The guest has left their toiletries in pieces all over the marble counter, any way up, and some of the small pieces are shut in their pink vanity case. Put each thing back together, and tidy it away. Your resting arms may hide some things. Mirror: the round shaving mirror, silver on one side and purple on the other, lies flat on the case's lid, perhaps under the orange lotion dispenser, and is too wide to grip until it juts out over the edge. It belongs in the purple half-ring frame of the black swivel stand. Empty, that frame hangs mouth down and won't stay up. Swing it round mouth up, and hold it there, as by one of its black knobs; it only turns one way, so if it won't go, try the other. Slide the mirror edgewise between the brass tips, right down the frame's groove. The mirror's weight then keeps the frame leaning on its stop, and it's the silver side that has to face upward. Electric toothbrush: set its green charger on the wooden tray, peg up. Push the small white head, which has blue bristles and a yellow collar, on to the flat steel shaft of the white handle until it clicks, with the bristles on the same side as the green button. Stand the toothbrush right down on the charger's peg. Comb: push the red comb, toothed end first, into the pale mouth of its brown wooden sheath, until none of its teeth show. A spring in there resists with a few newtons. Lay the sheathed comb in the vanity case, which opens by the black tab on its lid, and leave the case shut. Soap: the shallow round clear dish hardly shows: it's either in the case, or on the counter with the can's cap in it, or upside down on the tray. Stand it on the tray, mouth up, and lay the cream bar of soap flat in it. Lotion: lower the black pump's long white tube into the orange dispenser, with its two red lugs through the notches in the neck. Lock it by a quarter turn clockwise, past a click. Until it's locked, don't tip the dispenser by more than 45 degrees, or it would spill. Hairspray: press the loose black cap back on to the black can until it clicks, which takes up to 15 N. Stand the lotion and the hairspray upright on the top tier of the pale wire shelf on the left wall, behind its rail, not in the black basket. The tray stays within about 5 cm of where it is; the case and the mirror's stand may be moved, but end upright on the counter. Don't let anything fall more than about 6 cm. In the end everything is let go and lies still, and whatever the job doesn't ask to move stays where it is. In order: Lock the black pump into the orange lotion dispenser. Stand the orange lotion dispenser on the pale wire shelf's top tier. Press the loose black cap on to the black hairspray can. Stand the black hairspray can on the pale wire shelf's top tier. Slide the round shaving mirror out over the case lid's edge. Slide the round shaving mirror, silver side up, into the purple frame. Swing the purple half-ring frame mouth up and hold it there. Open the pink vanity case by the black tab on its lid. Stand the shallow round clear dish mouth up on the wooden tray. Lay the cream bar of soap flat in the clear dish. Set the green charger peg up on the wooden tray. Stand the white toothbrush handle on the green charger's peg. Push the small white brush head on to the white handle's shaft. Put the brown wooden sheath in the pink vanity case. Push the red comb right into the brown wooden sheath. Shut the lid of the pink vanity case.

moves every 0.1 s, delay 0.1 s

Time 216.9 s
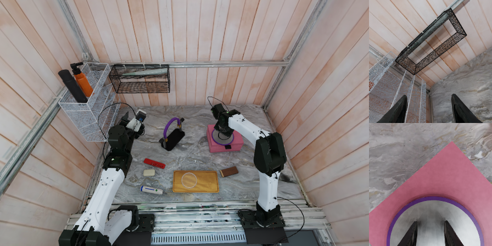C551 R560697393524590537580503441034 L441640373499507600575566497057

R501511487495500499500 L514510498506503511500
R501511487495500499500 L515513498507503511500
R501511488495500499500 L518524497505504513500
R500511488495500499500 L514517498504504510500
R504507493495500499500 L513515499505503510500
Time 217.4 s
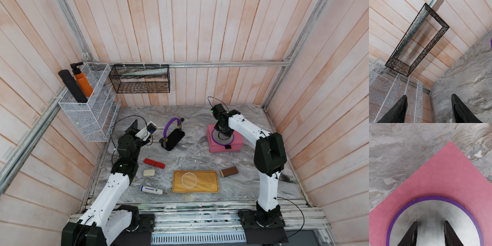C551 R561697393524590537580503440034 L447653371503507600563577492057

R508504497495500499500 L514518500505503510500
R511500502495500499500 L518531499503504512500
R508500502495499499500 L514523501502503509500
R507500499495499499500 L513520500503503509500
R505504494493498498500 L514518500505503509500
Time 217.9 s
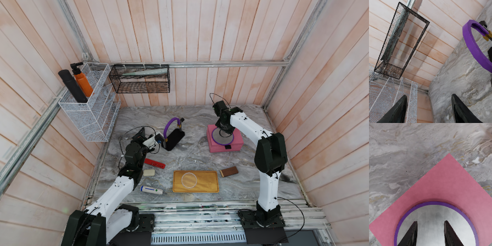C551 R562692396524589539579505439034 L452665370507510599552585488057

R503503493492498498500 L517529498504504511500
R502503494493498498500 L513522499503503508500
R503505494493499499500 L512519499504503508500
R504508492492499498500 L513516499506503508500
R504507493492499498500 L516525498504503509500
